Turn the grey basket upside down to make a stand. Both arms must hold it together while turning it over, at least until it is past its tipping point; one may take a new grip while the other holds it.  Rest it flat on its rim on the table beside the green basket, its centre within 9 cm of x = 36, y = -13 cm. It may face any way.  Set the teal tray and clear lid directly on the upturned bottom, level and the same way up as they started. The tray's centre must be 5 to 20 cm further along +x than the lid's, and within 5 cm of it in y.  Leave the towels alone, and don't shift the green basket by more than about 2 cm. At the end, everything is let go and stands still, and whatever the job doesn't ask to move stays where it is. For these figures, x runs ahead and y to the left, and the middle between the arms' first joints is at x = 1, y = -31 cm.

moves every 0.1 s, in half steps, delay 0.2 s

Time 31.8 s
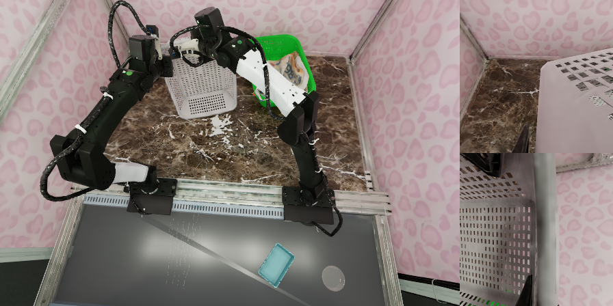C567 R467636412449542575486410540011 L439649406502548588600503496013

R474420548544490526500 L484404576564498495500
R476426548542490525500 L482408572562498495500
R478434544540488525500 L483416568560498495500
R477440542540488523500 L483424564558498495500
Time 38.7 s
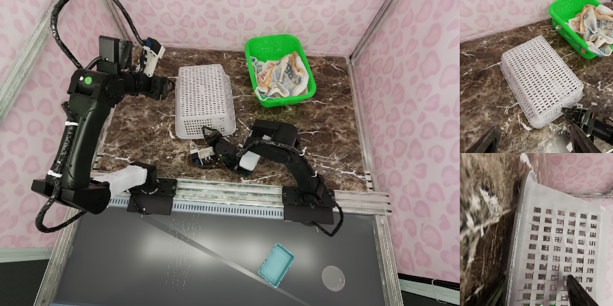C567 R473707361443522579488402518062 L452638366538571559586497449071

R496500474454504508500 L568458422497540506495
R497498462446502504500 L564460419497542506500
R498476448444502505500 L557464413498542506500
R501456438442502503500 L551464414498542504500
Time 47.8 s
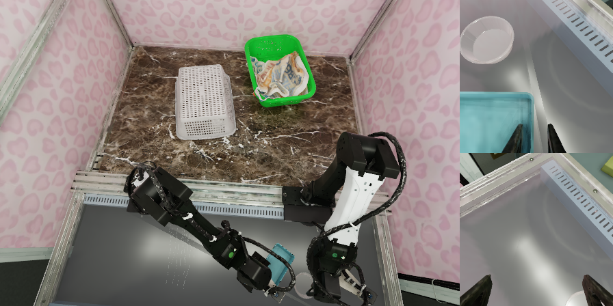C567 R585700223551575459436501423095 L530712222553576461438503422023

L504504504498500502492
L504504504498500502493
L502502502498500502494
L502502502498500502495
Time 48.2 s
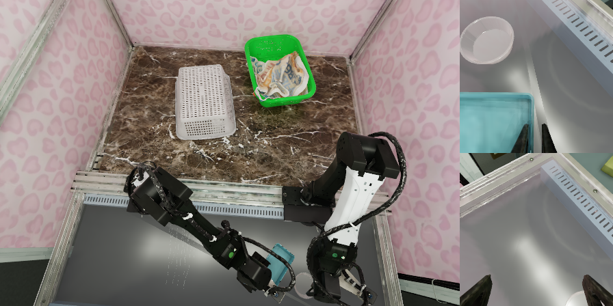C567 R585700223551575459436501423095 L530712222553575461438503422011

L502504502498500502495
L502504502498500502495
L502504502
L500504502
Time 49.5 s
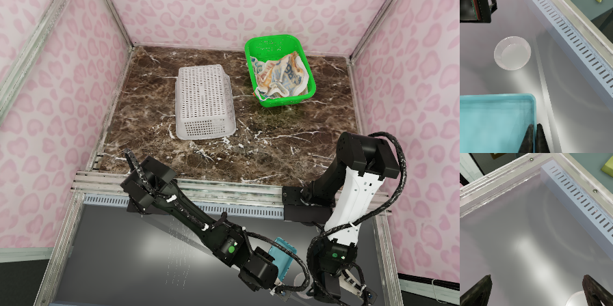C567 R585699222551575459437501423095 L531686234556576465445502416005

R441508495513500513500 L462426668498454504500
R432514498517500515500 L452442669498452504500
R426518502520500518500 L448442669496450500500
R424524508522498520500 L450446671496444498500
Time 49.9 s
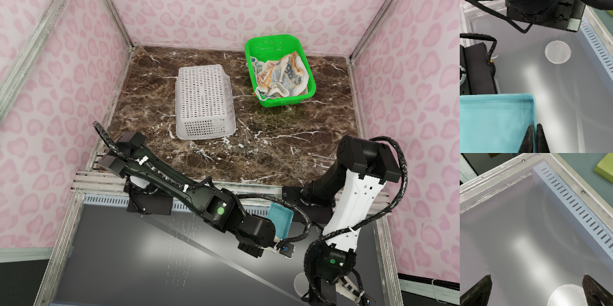C567 R577697218549577459436500423095 L527676260561576478465501406005

R423526510522498522500 L454450672496440498500
R435544513522498518500 L464458674498436498500
R447560516519498516500 L466468677498432500500
R466578521517498513500 L468474677498428500500
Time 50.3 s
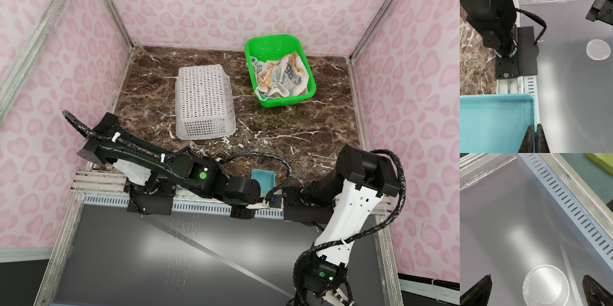C567 R568697216543582463436499424095 L522670283565576493490500401005

R478584520513498509500 L468476677498426502500
R483576517509498507500 L468474675498424500500
R485570517509500507500 L468470675500424500500
R485552513507500507500 L470462675500424496500
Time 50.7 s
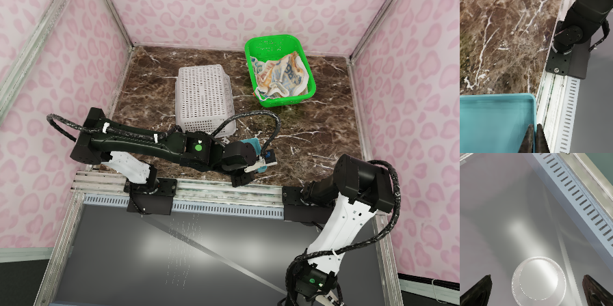C567 R566706217542585467437502423095 L519670311560578516526500403005

R485542513505500508500 L474456675502424494500
R487536517506500505500 L470462675502424496500
R490534521508502505500 L464470674502424498500
R490532523510502505495 L450472669504424500500
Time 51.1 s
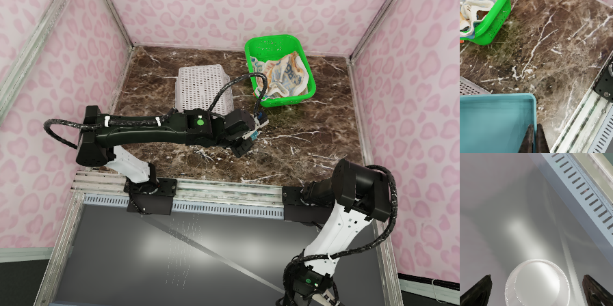C567 R565709216541585466437499422095 L515668342548578540564500423005

R490532523510502505495 L441472667504426500500
R490506519510502503492 L427472662506426500500
R487480515510502503492 L419474659506426498500
R477430514510508505492 L406478652506428500500
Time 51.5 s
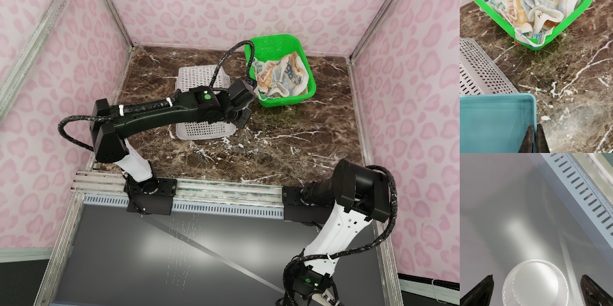C567 R565709216541585466437499422087 L507667369529578555587501452005

R467388513510512505492 L400478649508430499500
R434390525513534507492 L393482643508430501500
R407420544522554504492 L387484640508432501500
R391466565530570500492 L396490625508438501500
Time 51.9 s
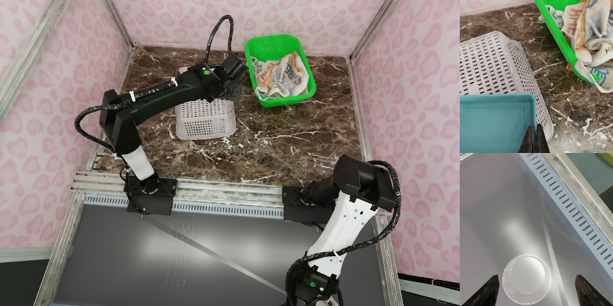C567 R560692212537584461434494425077 L495668390511578562598502480005

R387486567532576497492 L405496614508444501500
R387490567528576500492 L445506589508462501500
R387484563522578502492 L480514572506478502500
R387484567518578505492 L500510550506488502500
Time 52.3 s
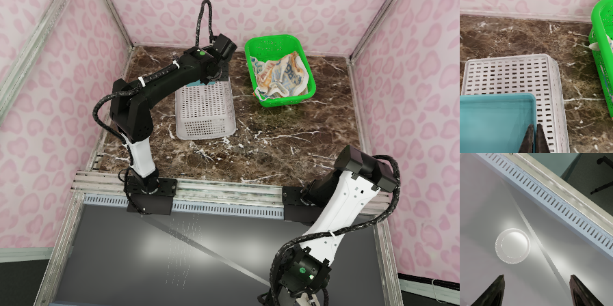C567 R543686219524588458412502453065 L482671409493577564600503507005

R387484571518578505492 L506500544508490499500
R388486577516578503492 L502482530510492497500
R390486579514580503492 L498470522510492497500
R395488587514580503492 L493466517510492497500
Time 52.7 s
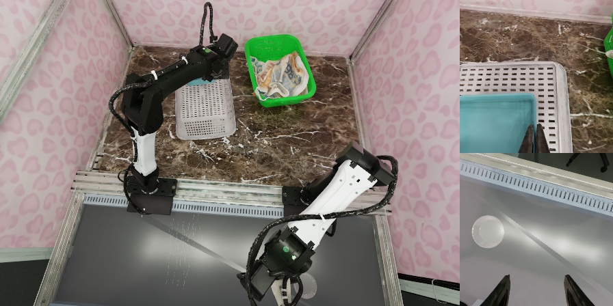C567 R524682229505590457400503494052 L484677415490578562599505509005

R401488590512580503492 L491468515508492497500
R404484596512580505492 L489472513508492499500
R406484602510580505492 L489474511508492499500
R410482608508580505492 L489474511508492499500
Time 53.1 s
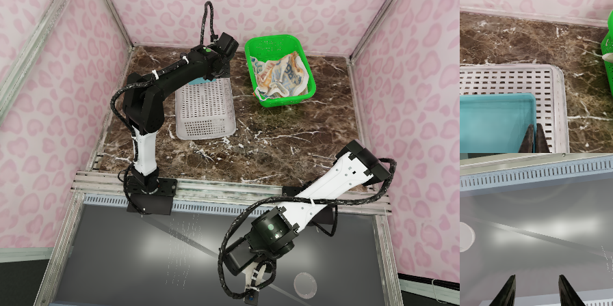C567 R511680239492592461404504528042 L484677415491577563599504510005

R415480611508580505492 L489474511508492499500
R421478617507580507492 L489474511506492500500
R427476618507580507492 L489476511506492500500
R434476624507580509492 L489476509506494500500
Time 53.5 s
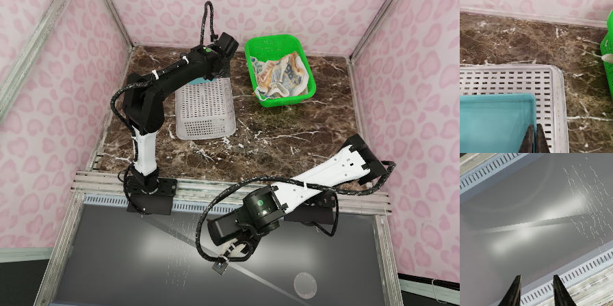C567 R499677254478592468422503563031 L484676415491577563599504510005

R438472627507580509492 L489482507504494502500
R446470631505580512492 L489484507504494502500
R451468634505582512492 L487484507504494502500
R459468638505582514492 L489484507504494502500
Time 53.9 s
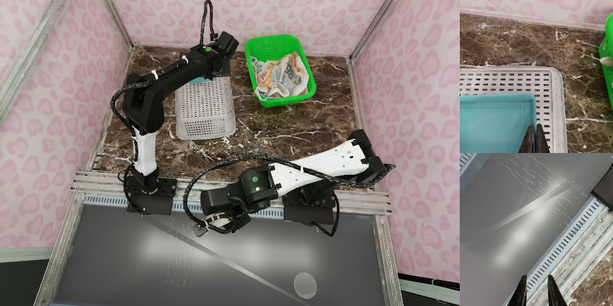C567 R490674274465592481456502590017 L484675416491576564599503511005

R463466639505582514493 L488484505504496502500
R473468631505576514494 L488484505504496502500
R478468622505570516495 L488484505504494502500
R485470606507560513495 L488484505504494502500
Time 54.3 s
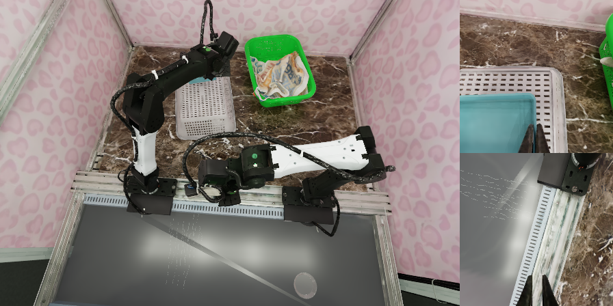C567 R486671292459591495493502600005 L484675416491576564599503511005

R488470595507552513500 L488484505504494502500
R486472577509542513500 L488484505
R489478563509534511500 L490484505
R490482547509522509500 L490484505
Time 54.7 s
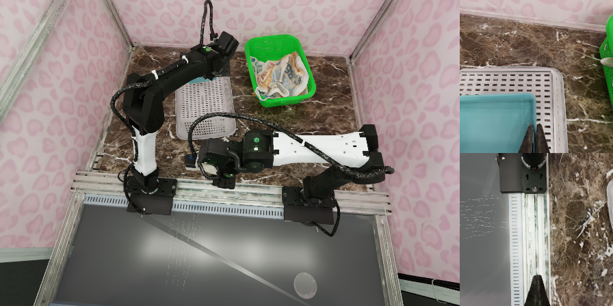C567 R486669302457590504514503599000 L484675416490576564599503511005

R491482537509516509500 L490486505
R488484531509512509500 L492486505
R490486527509510509500 L492486505
R490486527511510509500 L492486505
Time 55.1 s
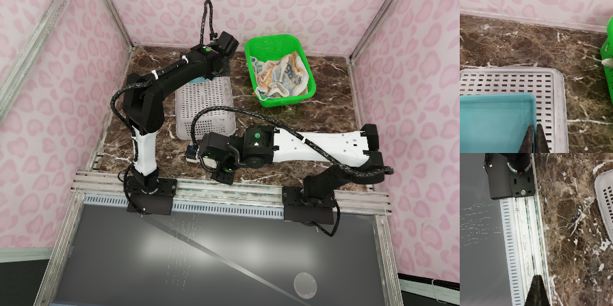C567 R486668304456590506520503598000 L484675416490576565599504511005

R490486527511508509500 L492486505
R490486527511508509500 L492486505
R490486527511508507500 L492488503
R490488527511508507500 L492494501
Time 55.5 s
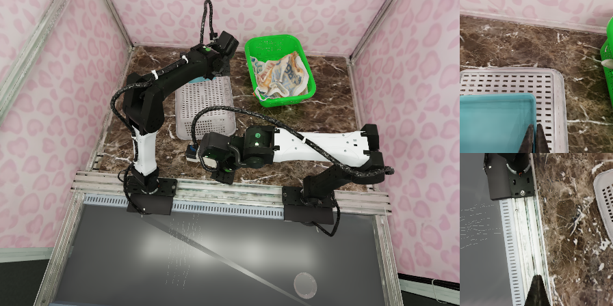C567 R486668304456590506520503598000 L484674416490575565599503512005

R490488527511508507500 L494498498
R490488527511508507500 L496500498
R490488525511508507500 L496498498
R490488525511508507500
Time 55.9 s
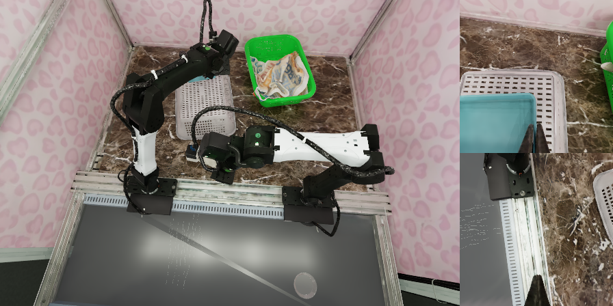C567 R486668304456590506521503598000 L483674417489575566599503513005

R492488523509506507500
R492490521507506507500
R491490519507506507500
R491490519506504505500
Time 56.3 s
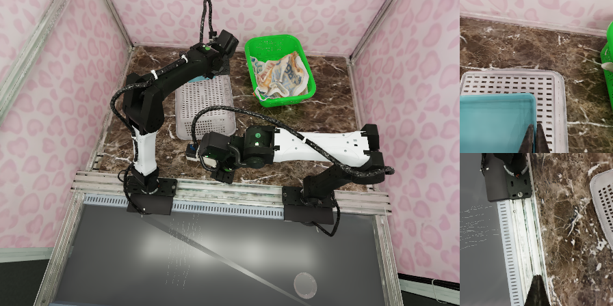C567 R485668305456589508522502598000 L483674417489575565599504513005

R493490517506504505500
R493492517506504505500
R493492517506504505500
R493490517506504505500
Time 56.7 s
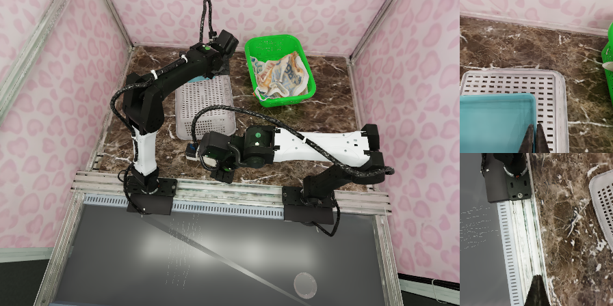C567 R485667305455589508522502598000 L483674417488575565599504513005

R493492517506504505500
R493492517506504505500
R493492517506504505500
R493492517506504505500
R493492517506504505500
R495492514504504506500
R497494512
R498498506
hold
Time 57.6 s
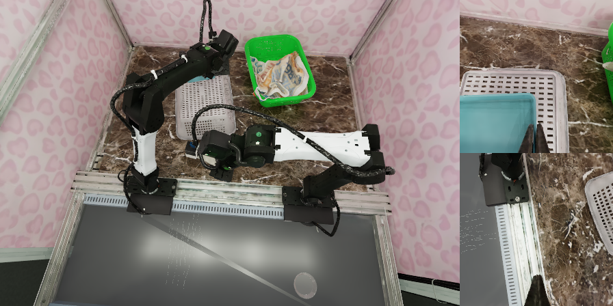C567 R484666307453588511523501597000 L483674417488575565599504513005

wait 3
R502504500
R502504500
R502504500
R502504500
R502504500
R502504500
R501510468502486498508 L500518500
R499516436502474496508 L502536500
R505524389502454496513 L502554500
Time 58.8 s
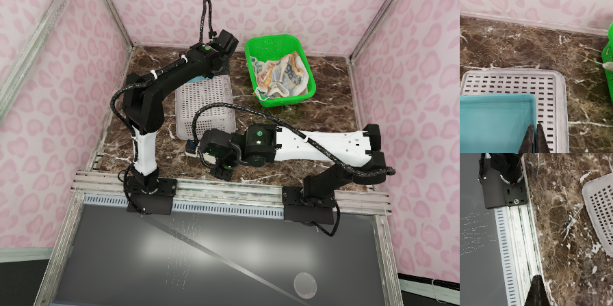C567 R484666307452587511524500597000 L483674417488575565599504513005

R508528353500438496509 L500570496
R521532340500428496514 L500564496
R529530337498426498510 L502554500
R543530340498424498515 L502542502
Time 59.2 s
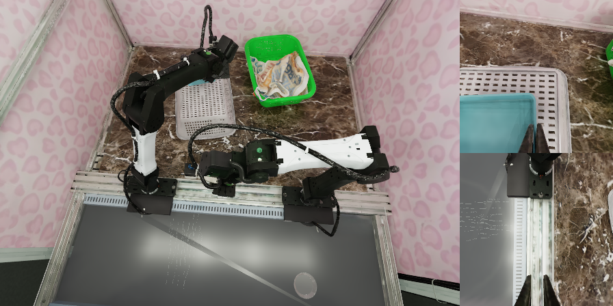C567 R485670288453588500497498600017 L483680416488575565599504513005

R553528341498424498510 L502538500
R566528346498424498514 L500536498
R574528351496424498510 L500536496
R589530360496424498515 L498534496496502502536
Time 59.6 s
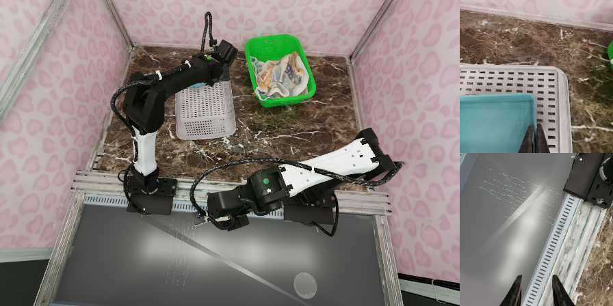C567 R493674264457589483459498591035 L483682417489574566599503513005

R597530366496424496510 L498534494494502502536
R610530375496424498514 L497534492494502502522
R617530382496424498510 L497536490492502503500
R626530395496424496515 L499518492492502503500
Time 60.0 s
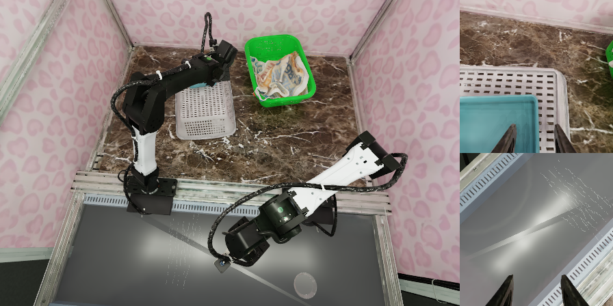C567 R507679243467589468427498569054 L483682418490573567599502514040

R631530403496424496510 L500502494492502503500
R637532415496424496514 L500464494492502503500
R646534426496422496510 L502430498494502502500
R652536439496422496515 L459416493490502505506
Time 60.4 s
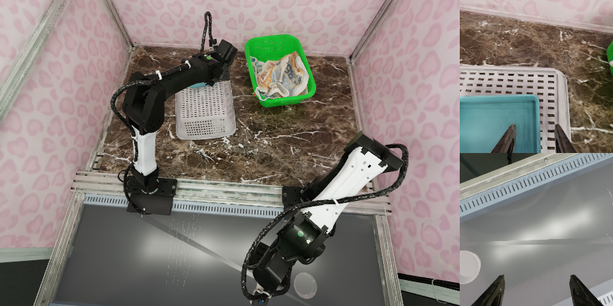C567 R526683228482589458407499536072 L483679418489574567599502514040

R652536449496422496510 L413424487483504507506
R646538464496428496513 L365448473475506510510
R638540473496432494508 L349450466473510508507
R603550486496450494506 L356452452474516504512
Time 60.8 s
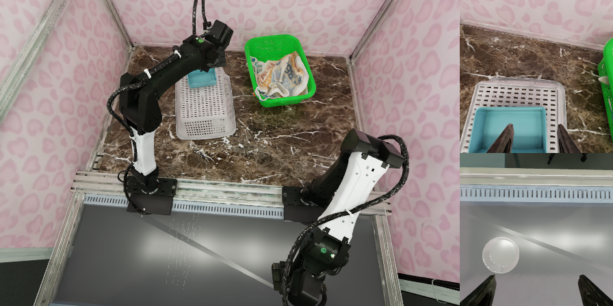C567 R552690219502589454400499493092 L469662420486574565598503518049

R573558490496464494500 L367464441474522502508
R542556497498478494500 L376480426474526500513
R528550496498486494500 L381498415474526500509
R521532492498490494500 L390506401474528498514
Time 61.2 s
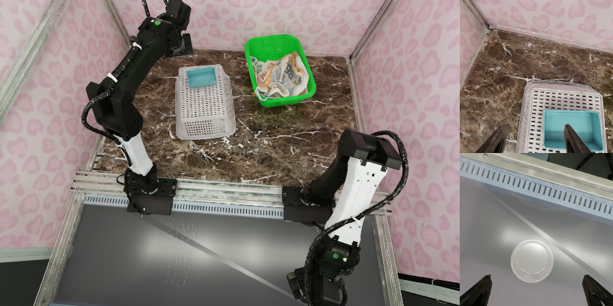C567 R561698219509588453403498477095 L441650414485577562598505518065

R520522494500492494500 L399506396478530496509
R520514496502492494500 L412504385481532493515
R520514500503492494500 L422504376485532493510
R520516502505492492500 L448508380489534493513
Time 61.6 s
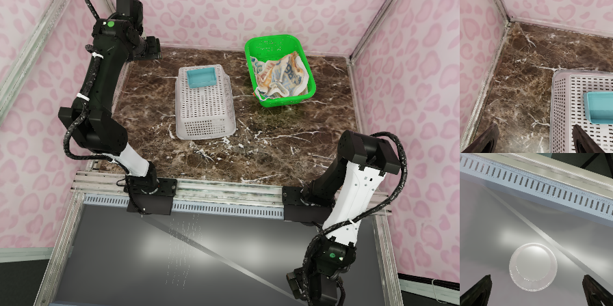C567 R561699217509587451403497477095 L418644398487580558599505515082

R520516504505492492500 L467512388493534491508
R520516504505492492500 L493520414493532491509
R520514504505494492500 L507526437493530491505
R520514504505494492500 L521530468493528491500
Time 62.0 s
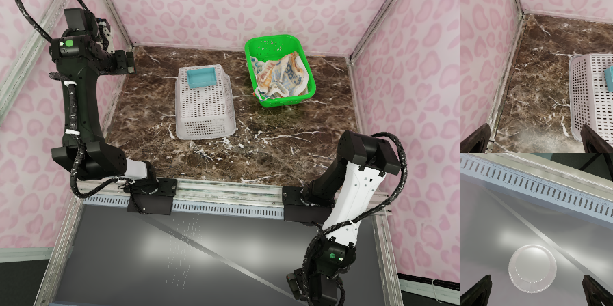C567 R561699217509587451403497476095 L407641381489580559599506511094

R520514504505494492500 L525534490493522491500
R520514504505494492500 L526532502493518489500
R520514504505494492500 L525530506493514489500
R520514504505494492500 L523528506493514491500
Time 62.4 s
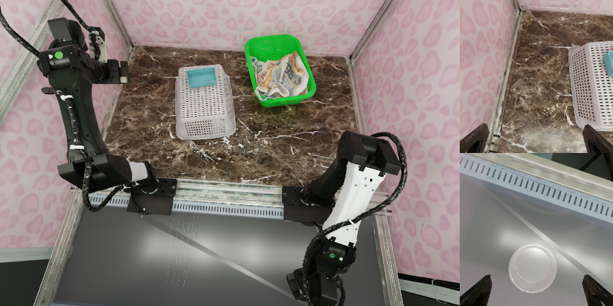C567 R561699217509587451403497476095 L407641377492580559600506505096

R518514505503494494500 L521526506493512491500
R514510505504496496500 L521526506493512491500
R508506503 L521526506495512490500
R504504504 L519526509495510490500
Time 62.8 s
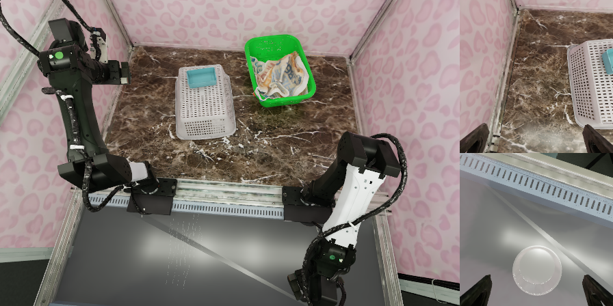C567 R563700218512587453403500474095 L407641376493580559600506504096

R504504504 L519526509495510490500
R502504504 L519526509495510490500
R502504504 L519526509495510490500
R502504504 L519526509495510490500
R502504504 L519526509495510490500
R502504504 L517520509495510492500
R502504504 L513512509498508494500
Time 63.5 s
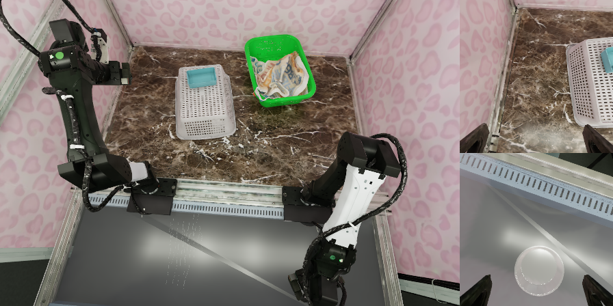C567 R563700217513587453403500474095 L408643376495581558600504503096

R502504504 L507508507
R502504504 L504506506
R502504504 L502506506
R502504504 L502506506
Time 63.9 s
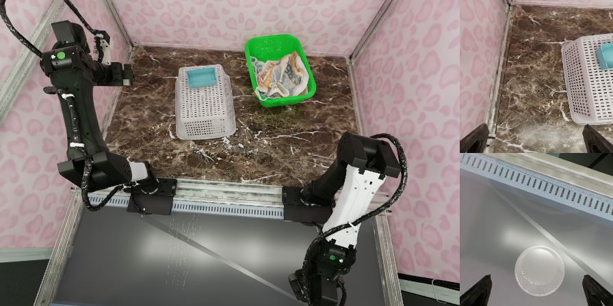C567 R563701217513587453403500474095 L409644376498582558600502500096

R502504504 L502506506
L500506506
L500506506
L500506506
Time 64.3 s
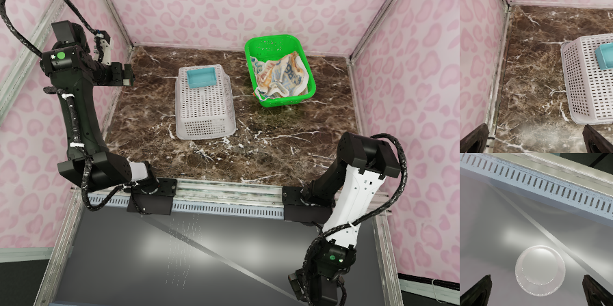C567 R563701218513587453404500474095 L409644377499582558600502499096

L500506506
L500506506
L500506504
L500504504
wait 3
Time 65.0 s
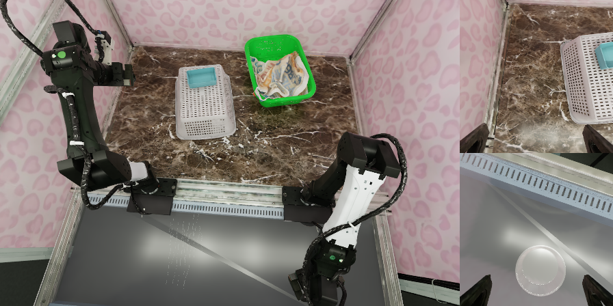C567 R563701218513587453404500474095 L409644377499582557600501499096

R494522500
R488544501
R488564499
R487564491494500502500
R484544481488502503500
R484530477488502503500
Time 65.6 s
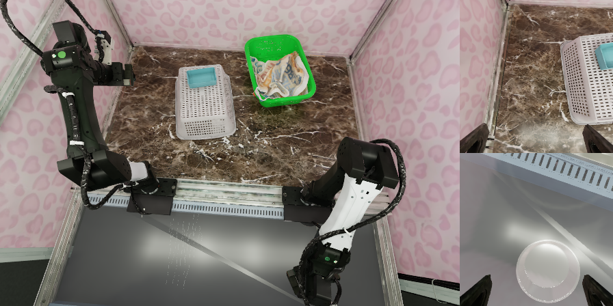C567 R564711221515590458404503472095 L409644377499582557600502499096

R486518481490502503500
R484504477488502503500
R487504489492502503500
R489504493
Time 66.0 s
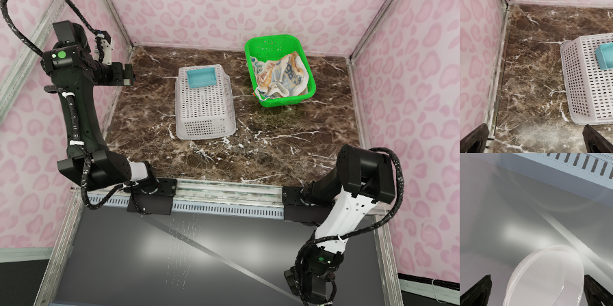C567 R564716219515588455404501471095 L409644377499582557600502499096

R490504497498504500495
R490504499498504500495
R490504501500504500492
R490504501500504502492
